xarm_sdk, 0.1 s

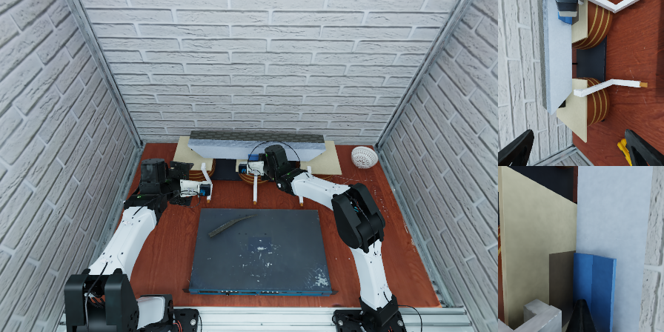R 535 9 124, 80 32 -51, 53 1 85, 0. L 381 251 207, 75 -34 -56, -59 3 -81, 91. Camera -118 64 890, 63 -1 -78, 0 -100 1
right.set_servo_cartesian([535.4, 8.6, 123.8, 120.9, -9.2, 106.0])
right.set_gripper_position(0)
left.set_servo_cartesian([381.0, 251.5, 207.2, -124.9, -10.3, -107.0])
left.set_gripper_position(837)

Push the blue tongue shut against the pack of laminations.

right.set_servo_cartesian([538.0, 3.8, 125.7, 120.1, -8.9, 104.7])
left.set_servo_cartesian([380.9, 251.3, 207.3, -124.9, -10.3, -107.1])
left.set_gripper_position(845)
